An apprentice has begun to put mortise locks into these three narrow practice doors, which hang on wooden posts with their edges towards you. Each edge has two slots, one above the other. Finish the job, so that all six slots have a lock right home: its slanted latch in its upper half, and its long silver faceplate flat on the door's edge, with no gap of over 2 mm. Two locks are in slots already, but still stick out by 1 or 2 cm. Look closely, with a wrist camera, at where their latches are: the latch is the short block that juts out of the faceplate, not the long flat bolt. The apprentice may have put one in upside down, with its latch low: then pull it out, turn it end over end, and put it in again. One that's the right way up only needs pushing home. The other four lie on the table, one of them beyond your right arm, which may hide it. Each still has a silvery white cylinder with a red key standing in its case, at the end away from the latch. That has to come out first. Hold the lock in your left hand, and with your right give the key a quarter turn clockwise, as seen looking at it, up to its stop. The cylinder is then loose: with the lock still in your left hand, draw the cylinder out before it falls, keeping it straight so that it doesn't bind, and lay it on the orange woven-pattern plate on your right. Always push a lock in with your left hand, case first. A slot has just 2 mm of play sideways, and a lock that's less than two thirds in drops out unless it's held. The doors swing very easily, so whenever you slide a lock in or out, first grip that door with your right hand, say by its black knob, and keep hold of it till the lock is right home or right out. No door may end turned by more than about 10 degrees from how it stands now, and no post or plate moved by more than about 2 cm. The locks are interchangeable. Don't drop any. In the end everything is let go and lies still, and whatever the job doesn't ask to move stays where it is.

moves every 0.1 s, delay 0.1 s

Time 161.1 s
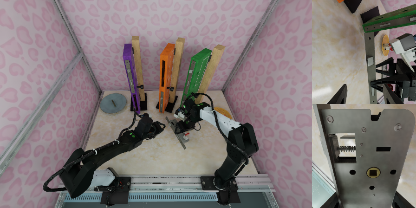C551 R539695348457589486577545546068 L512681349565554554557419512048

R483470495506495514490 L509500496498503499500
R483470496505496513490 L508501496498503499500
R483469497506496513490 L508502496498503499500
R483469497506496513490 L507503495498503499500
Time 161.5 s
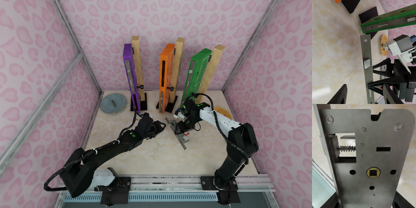C551 R538695348456588485575546547068 L513680350566553554556418512048

R485471498506497513490 L506503496
R487476499504497511490 L504501497
R489485499502498508490 L503500499
R493494500500499504490
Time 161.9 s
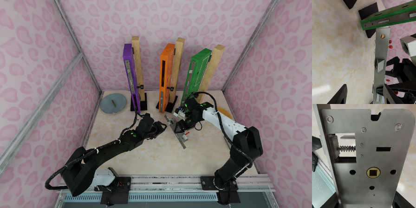C551 R536688347448585489570550551068 L515681349567553552556418512048

R495498502
R497499503
R498499503
R499499503
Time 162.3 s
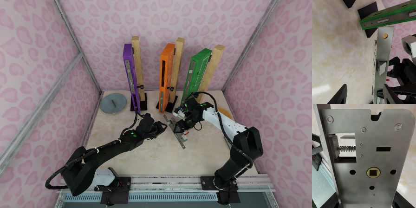C551 R535687347446583488569552551068 L515680349567553551556418512048

R499500503
R499501502
hold
R500502500
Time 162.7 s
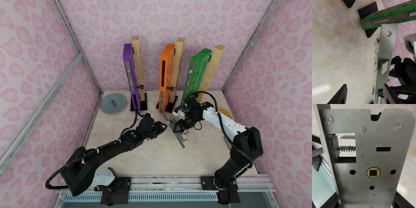C551 R535687347446583489568551552068 L515680349567553551556418512048

R501502500
R501502500
R501502500 L503500503500498501500
R501502500 L507499507500497502500
R501502500 L515493511501498501500
R501502500 L520488513502498499500
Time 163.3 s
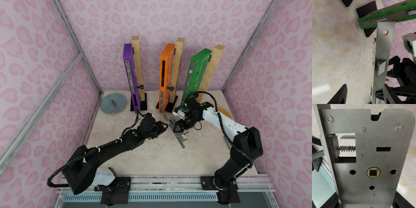C551 R534687347446583489568551552068 L518680349568553551556418511048

R501502500 L517493512
L513500510
L508506509
L506508509500498502500
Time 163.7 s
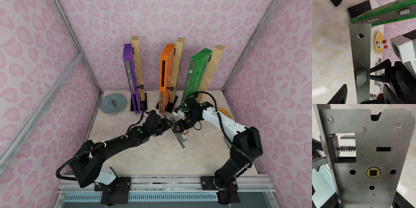C551 R534687347446583489569552551068 L524678353569551551555417510048

L504505507
L503502506
L501500504
L500500503
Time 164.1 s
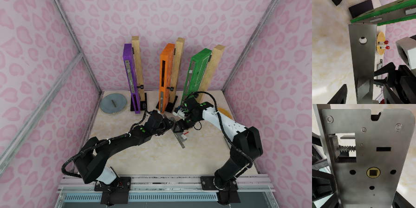C551 R534687347446583489569552551068 L526680354568553551556418511048

L498500503
L498500502
L498500502
hold
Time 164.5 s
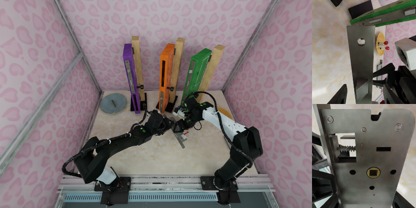C551 R534687347446583489569552551068 L526679354568552552556418511048

hold
hold
hold
hold
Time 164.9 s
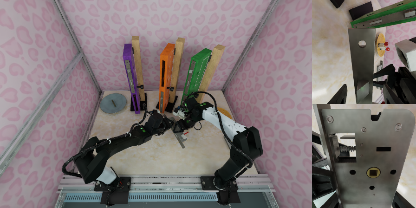C551 R534687347446583488569552551068 L526679355567552553556418511048

L500501500
L499502501
L499503501499501500460
L499503501499501500460
L499503501499500500469
L500501501500501500481
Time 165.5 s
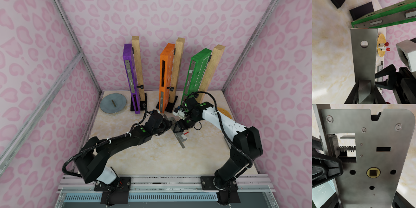C551 R534687347446583489569552551068 L525680355567553553556418511020

L500501501500501500481
L500501501500501500481
hold
hold
hold
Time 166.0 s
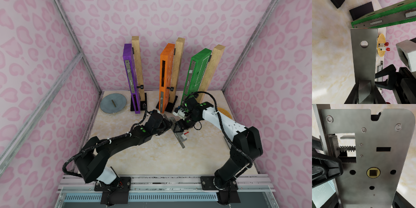C551 R535687348446583489569551551068 L526680355567553553556418511020

hold
R499500500500499500526
R499500499500499500526
R499500500500499500523
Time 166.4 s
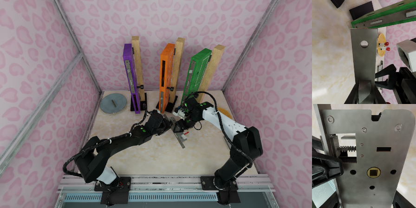C551 R534686348445583489568552551081 L525682355566555551558419512020

R503505498 L502486501502499495490
R504507498499500497500 L506471505506499490490
R504507498499500497500 L507468507507498489490
R504507498499500497500 L507468506507498489490
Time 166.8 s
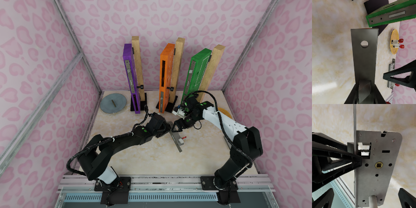C551 R533685348444582489567553552092 L524688353562562548564425515020

R512499491496499496500 L507471506506499490490
R520491485493498495500 L506479505505499492490
R528477488502488497500 L504489503503500496490
R532464496514478501500 L502497502
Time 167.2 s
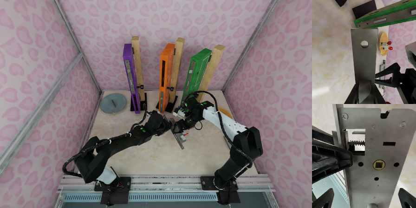C551 R535684345446583485566553552092 L525681354566554552557419511020

R533463499528463504460
R531467496537451506460
R526478488541443506463
R521488484543438506484
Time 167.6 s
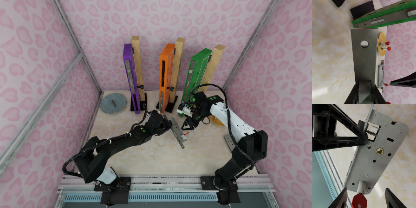C551 R544675347445583489541538583050 L525680355567553552557418511020

R518494483544436506492
R517499483544436505500
R514505487538446504500
R511508490532455503500
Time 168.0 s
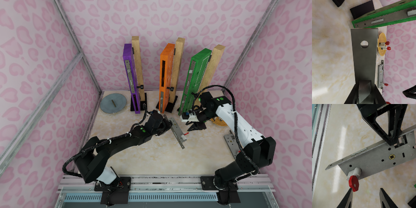C551 R548672343444583492482497598038 L525680354567553552557418511020

R506510491519470501500
R503510491509482500500
R502508493503492499500
R503507494500497499500
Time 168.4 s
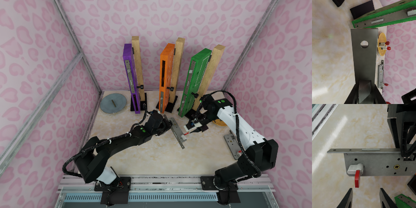C551 R550674341444583492453477585038 L525680354567553552557418511020

R504504495
R504503495
R504502495
R504503495
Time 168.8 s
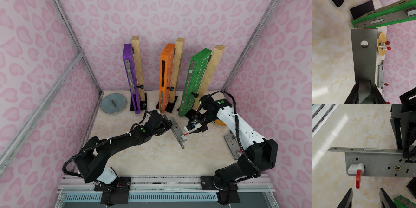C551 R550675341444583492451475584038 L525680354567553552557418511020

R503502495
R502502496
R502501497
R502501498
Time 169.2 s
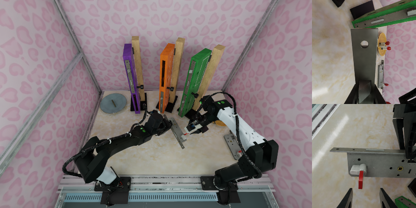C551 R550675340444583491451476584038 L525680355567553552557418511020

R501501499
hold
hold
hold
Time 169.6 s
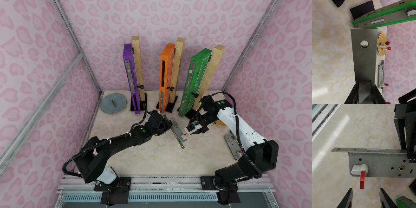C551 R550675340445583491451477584038 L525680355567553552557418511020

R495506504501502501500
R490511507502504503500
R488516505501504503500
R486516503501502503500
R488511501501500502500
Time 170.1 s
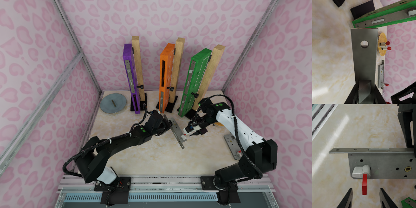C551 R549680339445583491454479586038 L525681355567554552557418511020

R490506500
R492501502
R494499502
R495498503502499502462
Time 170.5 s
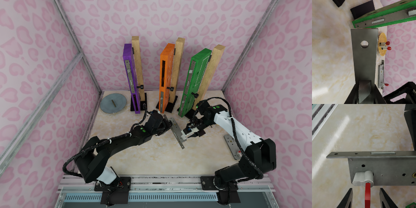C551 R548683338445583490454480586038 L525681355567554552557418511020

R496498503502499502462
R496498502501499502483
R497499501500499501495
R497499501500499501495
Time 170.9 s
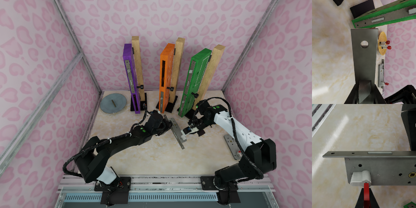C551 R547682339444583491454479586006 L526681354567554551557418511020

R497499500500499501495
R497499501492511500495
R497499501485522499495
R498499501473538497495
R498499501465550496495
R498499501460558495495
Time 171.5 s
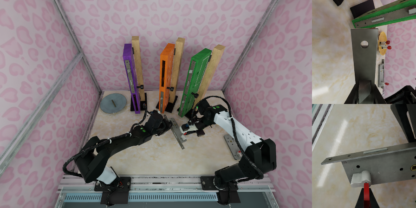C551 R547682339445583491474493596006 L526681354567554551557419511020

R498499502457562495495
R498499502456563495495
R498499502457562495495
R498499502462554496495
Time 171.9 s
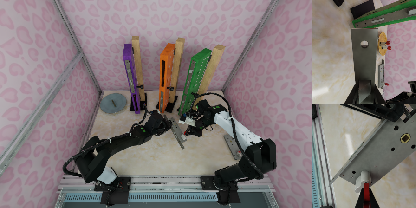C551 R547682339445583490531531590006 L525681354567554551557419511020

R498499502468546497495
R498499502476535498495
R498499502481527498495
R499500502488517499495
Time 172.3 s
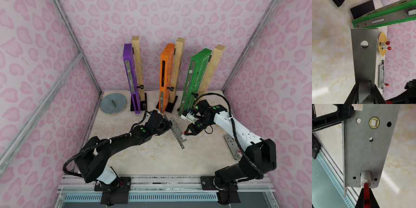C551 R547682339445583489565550556006 L525681355567554551557419511020

R499500502493510500495
R499500502496505501495
R499500502498503501495
R499499502501499501495
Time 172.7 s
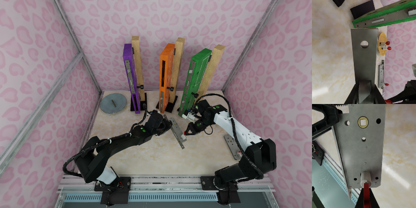C551 R546682339445583489572553545006 L525681355567554551557419511020

R500498502503496502495
R502495502503496502495
R504492503503497501495
R505489502502497501495
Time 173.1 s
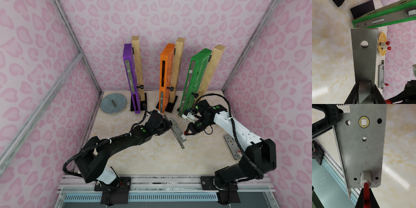C551 R546682339445583489571553547006 L525681355567554551557418511020

R507486503
R509484503
R509485503
R506489502
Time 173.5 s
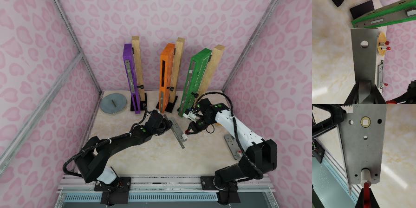C551 R548679340446583489570552548006 L526680355567553552556418511020

R504492502
R502495502
R501495505 L500502499
R500494507503500502495 L501502498
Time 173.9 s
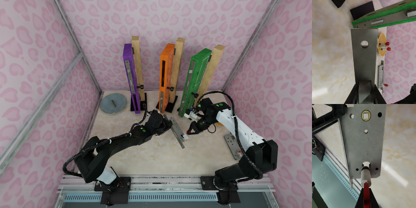C551 R550678338446583487570553548006 L525680355567553552556418511020

R500494508503500502495 L501502498
R499495507503500502495 L501502498
R499497504 L500501499
R498498502 L500502499
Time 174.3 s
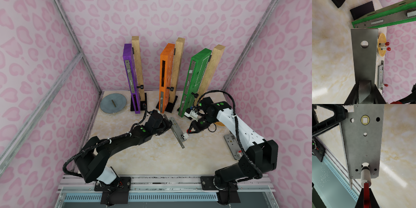C551 R550677340446583489570552549006 L525680355567553552556418511020

R499499501 L500501498
L500501499
L500501499
L500502499
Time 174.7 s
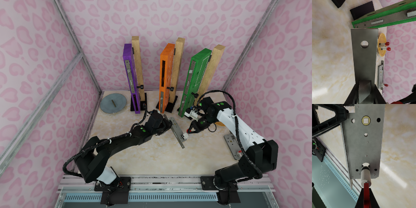C551 R550677340445583489570553549006 L525680355567553552557418511020

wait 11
R505496496498499499495
R511491492497498498495
R527481498502500496495
R540475504507501494495
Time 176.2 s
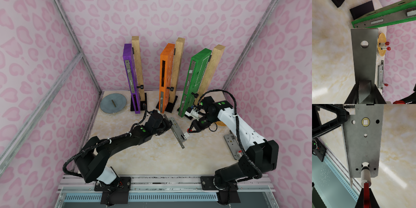C551 R551675340445583489569553549006 L525680355567553552557418511020

R558473516510508489495
R571473523512513484495
R578479532510517480495
R579487538506520477495
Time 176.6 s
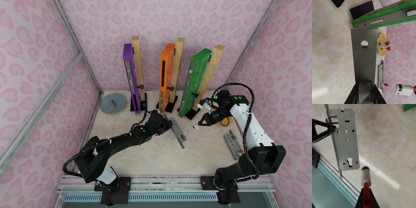C551 R568665349450586507579543545006 L525680355567553552557418511020

R578499543500522477495
R578508547496524477495
R578515548493527478495
R578517547493528478495
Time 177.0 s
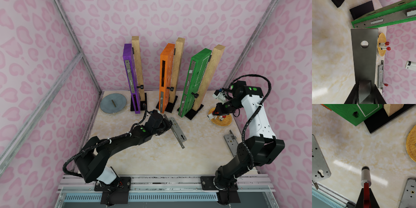C551 R591663366469593520593526526006 L526680355567553552557418511020

R576523545492529479495
R576527543492529480495
R573534540491528482495
R571539537490527483495
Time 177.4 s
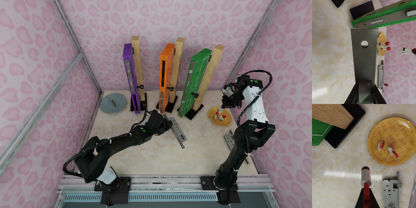C551 R613671384489597520599512500006 L525680355567553552557418511020

R565543540494521486495
R559545544498515489495
R543546530499510492495
R530545516498507493495
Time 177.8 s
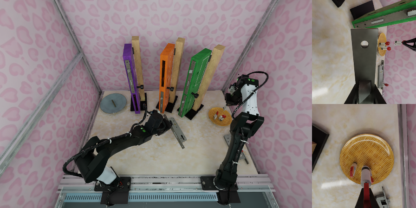C551 R631686400500599517598503481006 L525680355567553552557418511020

R516540499496504494495
R511531500498503494495
R510520501500502493495
R510508501502502492495
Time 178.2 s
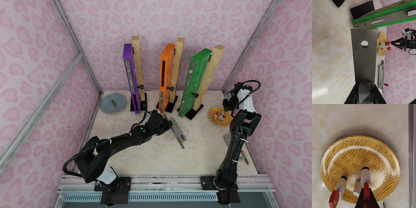C551 R633704400498600509598504479006 L525680355567553552557418511020

R509502498502502492495
R507498494500502493495
R508498495499502493495
R508498495498502494495
